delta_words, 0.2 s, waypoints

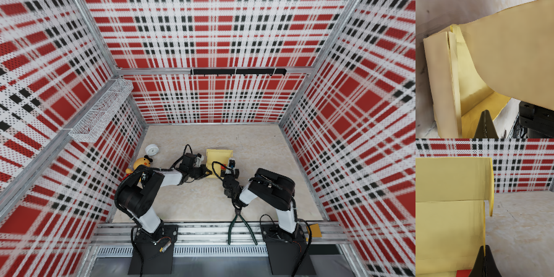R 129 708 395, 11 7 99, 99 0 -12, 2. L 11 752 349, 80 56 23, 58 -81 -5, 0. Camera 799, 0 77 64, 100 1 0

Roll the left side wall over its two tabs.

R right 1 down 7 near 2 tipnear 1 ccw 1 tipright 1 close 2 L down 3 near 3 tipnear 1 tipleft 1
